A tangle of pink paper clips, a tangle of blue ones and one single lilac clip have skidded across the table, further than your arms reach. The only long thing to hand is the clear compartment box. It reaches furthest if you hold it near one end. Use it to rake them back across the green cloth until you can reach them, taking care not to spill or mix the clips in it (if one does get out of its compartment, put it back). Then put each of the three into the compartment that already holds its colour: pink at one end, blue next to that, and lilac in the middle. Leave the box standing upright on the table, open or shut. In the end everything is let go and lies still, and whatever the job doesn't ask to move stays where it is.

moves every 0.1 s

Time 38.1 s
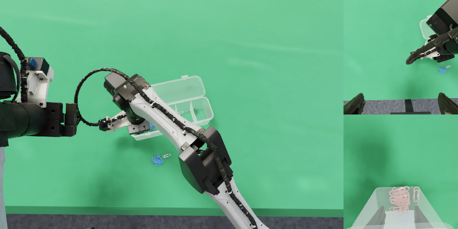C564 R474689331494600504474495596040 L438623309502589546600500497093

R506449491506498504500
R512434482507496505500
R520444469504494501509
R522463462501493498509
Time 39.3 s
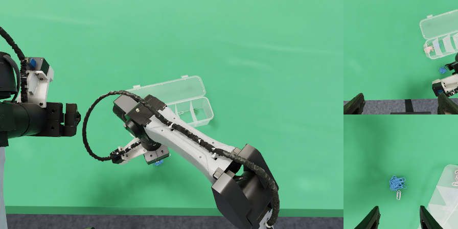C564 R489678305501600497460503592053 L438623309502589546600500497093

R505516496503498500500
R502507498504498500500
R501504499504498501500
R500502500504498501500
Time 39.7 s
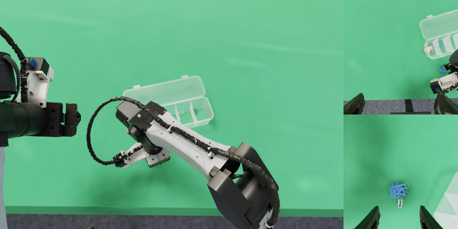C564 R490684305501600497459503591053 L438623309502589546600500497093

R502504499503498500500
R502504498503499500500
R502505498503499500500
R503506498
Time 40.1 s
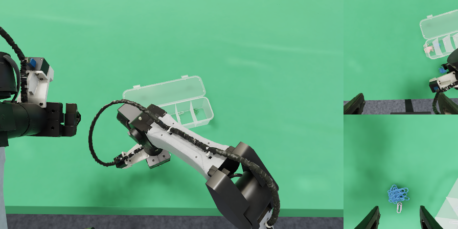C564 R490687305500600498459502591053 L438623309502589546600500497093

R503506498
R502503498
R503501498
R503499497
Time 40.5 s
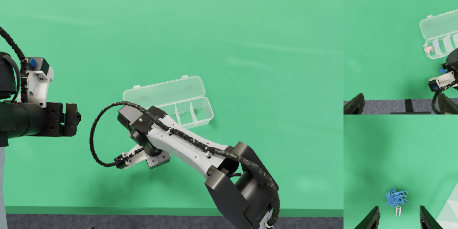C564 R489688305499600499459501591053 L438623309502589546600500497093

R504499497
R504499497
R504499496
R504498497
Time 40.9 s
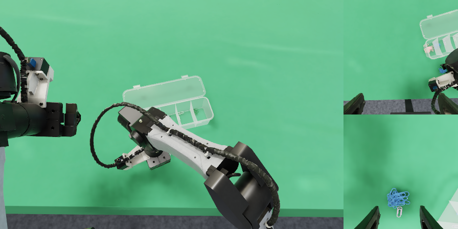C564 R490689304501600499459501591053 L438623309502589546600500497093

R502497498
R501495501
R500495501
R500497501
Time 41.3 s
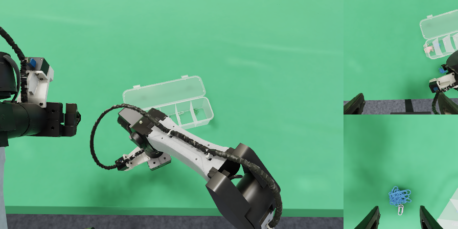C564 R490688304501600500458500591053 L438623309502589546600500497093

hold
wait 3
R500504500
R501507500499499499500
R501509501
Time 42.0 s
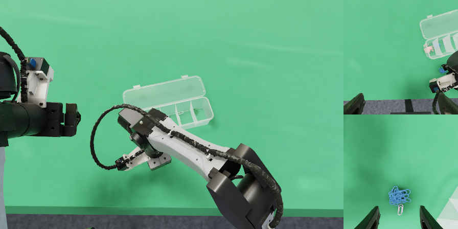C564 R490688304500600500458500591054 L438623309502589546600500497093

R501511501
R502512501
R502514501
R502515501
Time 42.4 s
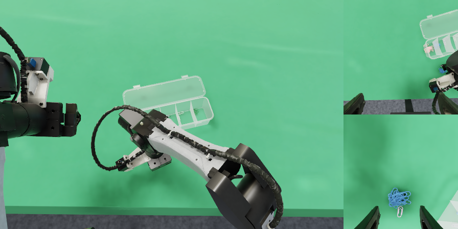C564 R490689304500600501457499590054 L438623309502589546600500497093

R502516501
R502518501
R502519500
R502519501
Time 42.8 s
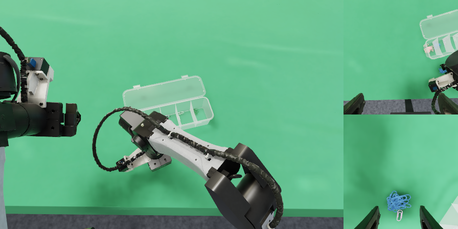C564 R490691304499600501457498590054 L438623309502589546600500497093

R502521500498500498500
R502522500498500497500
R503522500498500497500
R503522500498500497500
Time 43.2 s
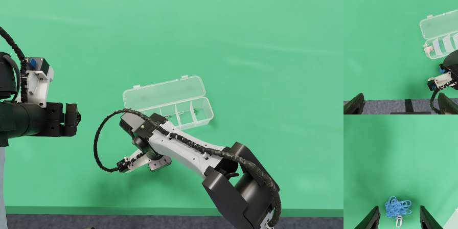C564 R490693304499600502457498590054 L438623309502589546600500497093

R503522500497500497500
R502521500497500498500
R502522500498501498500
R500500500500500500500
R500500500
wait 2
R499500501500500500495
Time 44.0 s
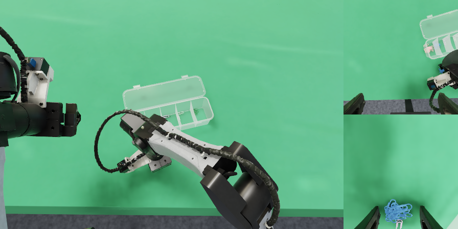C564 R490694305500600502457498590053 L438623309502589546600500497093

R499500501500500500495
R499500501500500500493
R499500501500500500493
R499500501500500500493
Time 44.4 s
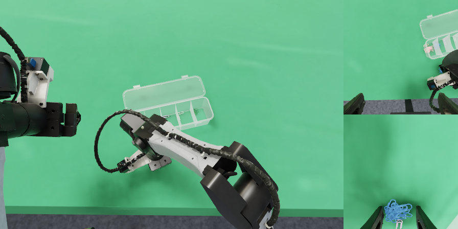C564 R490694305500600502457498590043 L438623309502589546600500497093

R499500501500500500493
R499500501500500500493
R499500501500500500493
R499500501500500500493
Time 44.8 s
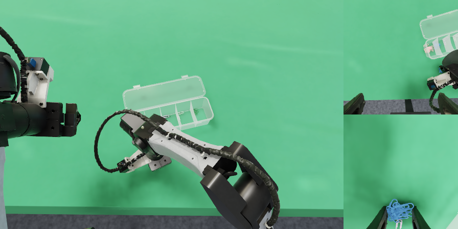C564 R490694305499600502457498590033 L438623309502589546600500497093

R500500501500500500493
R500500500500500500493
R501501499500500500493
R501501499500500500493
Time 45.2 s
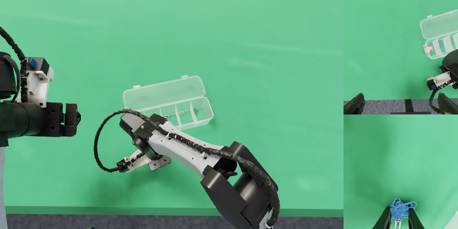C564 R490694305499600502457498590024 L438623309502589546600500497093

R501501499500500500493
R501501499500500500495
R501488500500500500495
R501474499500501500506
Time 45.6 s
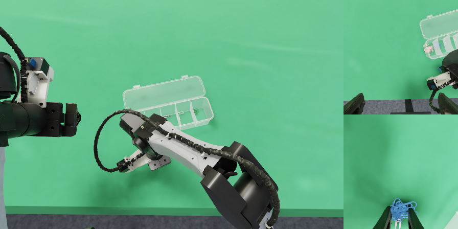C564 R490693305499600502457498590024 L438623309502589546600500497093

R501452502
R500433505501503501500
R501432522502506502500
R505441536501509501500
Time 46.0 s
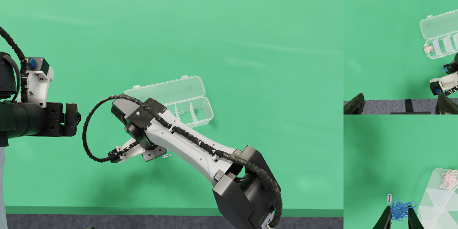C564 R486675310495600506458492591024 L438623309502589546600500497093

R510465542500510500500
R514491542497510498500
R515510535495509496500
R510512521495506496500
